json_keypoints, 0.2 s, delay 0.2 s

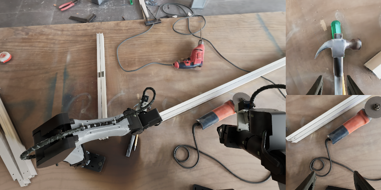R 235 -237 264, 44 10 -89, 15 -99 -3, 62. L 266 110 69, 51 14 -85, 0 -99 -16, 41. Camera 47 28 814, 40 11 -91, 26 -96 0
{"right": {"points": [182.3, -248.1, 371.3, 229.2, -195.8, 265.6, 241.5, -277.2, 262.9]}, "left": {"points": [204.8, 93.7, 170.9, 265.6, 79.9, 64.0, 265.8, 139.9, 73.6]}}

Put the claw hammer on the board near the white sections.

{"right": {"points": [182.4, -248.2, 371.3, 229.4, -196.2, 265.7, 241.6, -276.9, 263.0]}, "left": {"points": [205.1, 87.8, 171.5, 264.6, 72.3, 63.9, 265.1, 133.4, 73.1]}}
